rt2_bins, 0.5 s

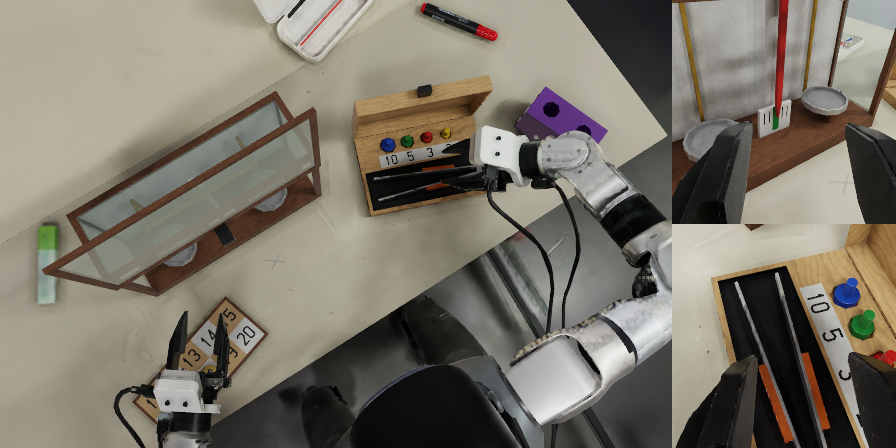R 265 -239 79, 52 64 -57, 78 -62 2, 38. L 259 152 146, 80 -59 -10, -59 -81 4, 40. Camera 151 26 952, 15 -10 -98, -54 -84 0

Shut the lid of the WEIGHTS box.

0 133 129 143 133 120 78 133 149 93 164 143 140 167 130
